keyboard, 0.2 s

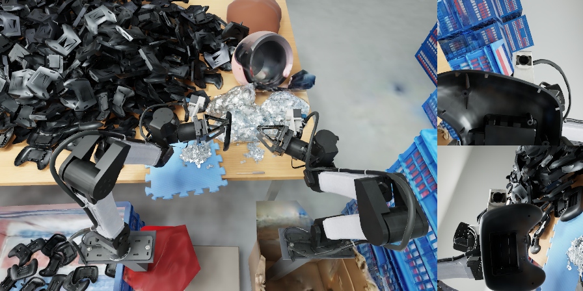R 140 666 483, -89 -3 46, 15 92 35, 92. L 24 665 507, 98 -3 20, 4 -94 -35, 66. Camera 886, 1 84 55, 100 -1 0

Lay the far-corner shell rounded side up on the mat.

R> a7 q1 L> d3 r1 k1 l1 x41
